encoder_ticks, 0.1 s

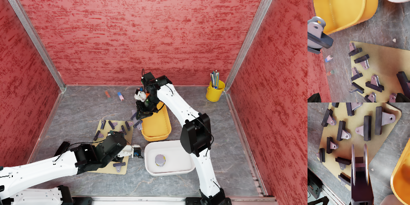R joints 31 128 128 -80 -30 10, 357 7 181, -12 50 -85, 37 -78 -51, 7. L joints -58 70 46 -28 -30 52, 234 83 161, 70 -20 -68, -68 9 -73, 79. Camera -128 -62 888, 63 0 -77, 0 -100 0
2398,3508,3508,1142,1703,2164,7,1385,2841,2571,1732,1712,2636,79

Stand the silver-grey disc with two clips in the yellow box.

2386,3572,3598,1119,1909,1774,0,1415,2884,2589,1645,1768,2251,79
